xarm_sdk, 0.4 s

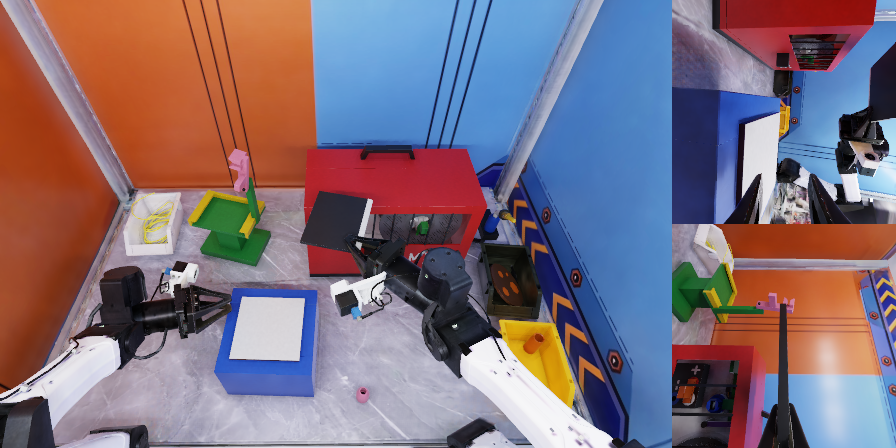R 302 -92 323, 69 73 -1, -1 2 100, 6. L 261 157 176, 31 -93 -19, 6 -18 98, 34. Camera -127 -58 873, 65 -1 -76, -1 -100 0
right.set_servo_cartesian([302.0, -92.2, 322.6, 90.5, 1.1, 136.5])
right.set_gripper_position(53)
left.set_servo_cartesian([260.6, 156.8, 175.8, 101.1, 0.1, 18.6])
left.set_gripper_position(303)

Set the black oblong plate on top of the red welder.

right.set_servo_cartesian([366.2, -99.2, 324.6, 90.5, 0.1, 131.4])
right.set_gripper_position(0)
left.set_servo_cartesian([249.4, 181.1, 164.6, 95.1, -0.1, 21.3])
left.set_gripper_position(313)
